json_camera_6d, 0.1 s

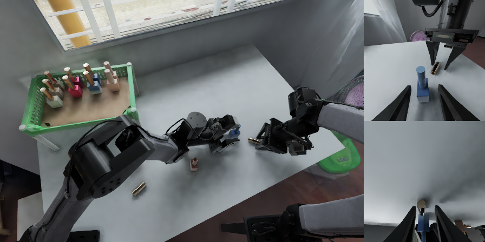R 274 76 655, -33 37 87, -31 82 -47, 38. L 179 44 655, 94 -6 34, 21 87 -45, 54. Camera 622, 3 -49 -87
{"right": {"position": [0.274, 0.076, 0.655], "rotation": [0.892, 0.426, 0.151, -0.314, 0.823, -0.473], "gripper": 0.038}, "left": {"position": [0.179, 0.044, 0.655], "rotation": [0.266, -0.492, -0.829, 0.215, 0.869, -0.447], "gripper": 0.054}}

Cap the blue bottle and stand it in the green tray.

{"right": {"position": [0.275, 0.074, 0.663], "rotation": [0.894, 0.422, 0.153, -0.313, 0.830, -0.462], "gripper": 0.038}, "left": {"position": [0.177, 0.047, 0.664], "rotation": [0.291, -0.522, -0.802, 0.239, 0.851, -0.468], "gripper": 0.054}}
